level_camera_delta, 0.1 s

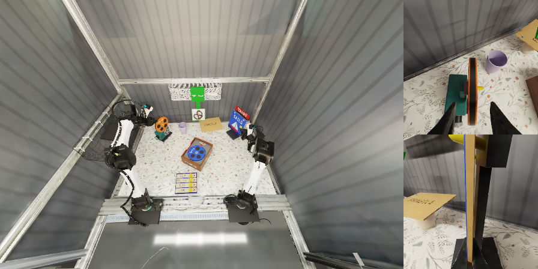R 320 768 675, -52 -2 85, 85 8 52, 4. L -386 639 668, 45 62 64, 85 -9 -52, 40. Camera 901, -2 78 63, 100 2 0

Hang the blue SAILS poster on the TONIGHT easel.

R504502501498502501496 L501498500501500500501
